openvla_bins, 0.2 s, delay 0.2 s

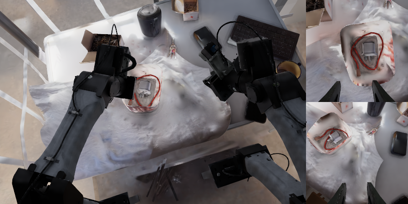R 168 -70 698, -40 -15 90, 71 -67 20, 34. L -92 -53 771, 14 -7 99, 98 17 -13, 51. Camera 859, -7 -32 -94

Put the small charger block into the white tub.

128 128 128 128 128 128 93 121 134 122 132 131 133 143
